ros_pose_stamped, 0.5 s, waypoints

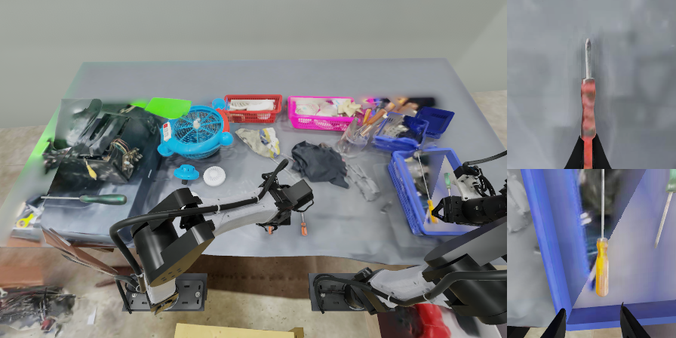R 195 -514 125, 25 -2 -97, -12 -99 -1, 45. L 220 -38 24, 21 0 -98, 0 -100 0, 5. Camera -7 10 747, 49 1 -87, 0 -100 -1
right_pose: {position: {x: 0.1951, y: -0.5144, z: 0.1253}, orientation: {x: 0.990, y: -0.060, z: 0.127, w: 0.002}}
right_gripper: {position: 0.0454}
left_pose: {position: {x: 0.2200, y: -0.0376, z: 0.0240}, orientation: {x: -0.994, y: 0.001, z: -0.107, w: 0.002}}
left_gripper: {position: 0.0055}

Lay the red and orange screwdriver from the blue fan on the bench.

right_pose: {position: {x: 0.2037, y: -0.5192, z: 0.1367}, orientation: {x: 0.987, y: -0.054, z: 0.151, w: 0.001}}
right_gripper: {position: 0.0460}
left_pose: {position: {x: 0.2205, y: -0.0356, z: 0.0195}, orientation: {x: -0.994, y: 0.000, z: -0.110, w: 0.012}}
left_gripper: {position: 0.0000}
